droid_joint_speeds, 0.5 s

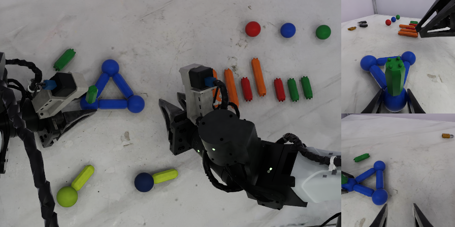R joints 58 92 33 23 31 23, 276 -24 68, 80 32 -51, 35 -94 -4, 35. L joints -7 116 22 66 62 26, 291 120 24, 30 -92 -23, -95 -31 1, 33. Camera 3 201 728, 34 -30 -89, -11 -95 27

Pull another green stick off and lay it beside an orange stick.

[0.18, 0.33, 0.03, 0.71, -0.07, -0.33, 0.58, 0.00, 0.00, 0.00, -0.01, 0.00, 0.00, 1.00]
